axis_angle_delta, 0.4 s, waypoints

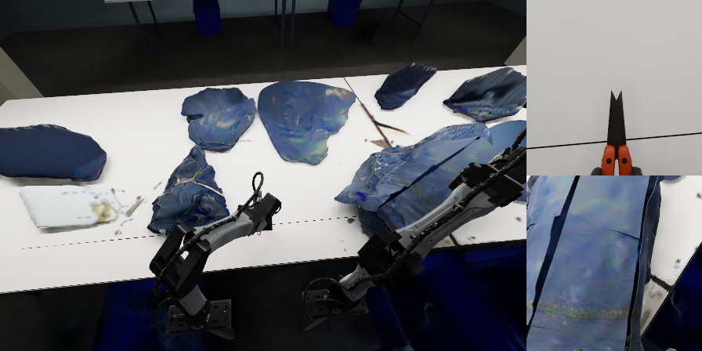R 189 -592 353, 44 -58 -68, -80 -60 0, 46. L 297 4 61, 47 -4 -88, -7 -100 0, 17. Camera -123 9 882, 62 -4 -78, -9 -100 -2

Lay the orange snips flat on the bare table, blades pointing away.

right position: 0.0 0.0 0.0; rotation: 0.43 0.37 -0.82 0.1; gripper: 4.7
left position: 1.8 -2.3 -1.4; rotation: 0.09 -0.14 0.99 6.3; gripper: 1.4
